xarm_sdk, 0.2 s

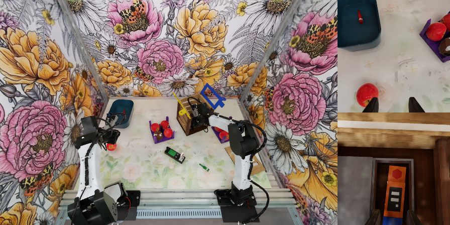R 483 -136 39, 52 20 -83, 39 -92 3, 32. L 278 346 203, 64 -18 -75, -26 -97 1, 36. Camera -138 63 879, 64 -1 -77, 0 -100 1
right.set_servo_cartesian([482.5, -135.8, 38.8, 178.2, -34.0, 24.1])
right.set_gripper_position(294)
left.set_servo_cartesian([277.8, 345.6, 202.7, 179.4, -41.8, -14.4])
left.set_gripper_position(333)

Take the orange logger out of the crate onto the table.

right.set_servo_cartesian([490.5, -132.6, 22.0, 178.4, -34.6, 24.0])
right.set_gripper_position(296)
left.set_servo_cartesian([277.7, 345.6, 202.7, 179.4, -41.8, -14.4])
left.set_gripper_position(336)
